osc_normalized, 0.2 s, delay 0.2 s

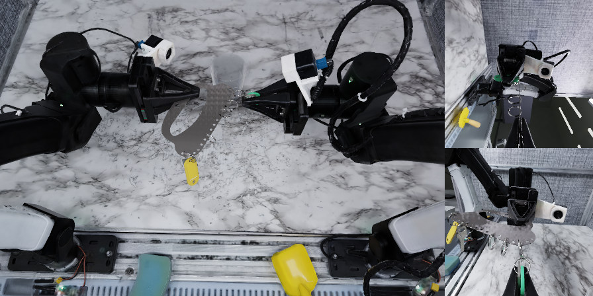R 218 -45 217, -1 100 2, 100 1 4, 5. L 217 53 238, -2 -100 0, 2 0 100, 2. Camera -136 -7 707, 47 1 -88, 2 -100 -1

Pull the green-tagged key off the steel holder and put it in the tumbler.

[0.000, -0.032, 0.000, -0.002, 0.002, -0.008, 1.00, -0.004, 0.037, -0.001, 0.001, -0.002, -0.005, 1.00]
